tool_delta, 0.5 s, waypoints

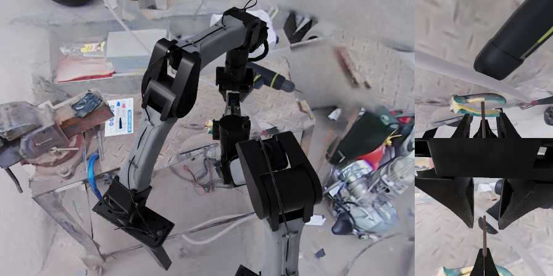R 68 707 526, 3 28 96, 100 -1 -3, 3. L 72 690 568, -3 100 -8, 100 2 -4, 35. Camera 771, 0 85 53, 100 0 0

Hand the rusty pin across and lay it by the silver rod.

R500501498500500500497 L500500497501499500501
